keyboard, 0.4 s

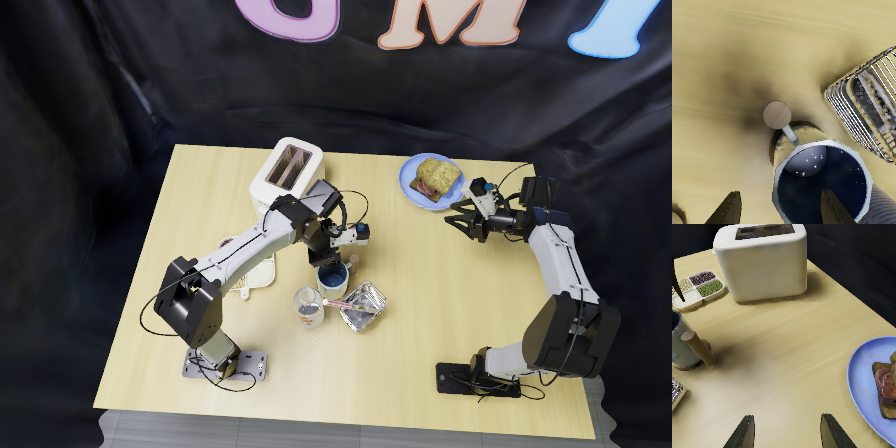R 291 787 437, -78 46 41, 50 7 87, 41. L 8 852 356, 39 92 0, 11 -4 -99, 49. Camera 1002, 1 89 46, 100 -1 0

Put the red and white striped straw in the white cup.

R> a76 f2 s75 k1 q14 l6 L> a56 r49 w7 q12
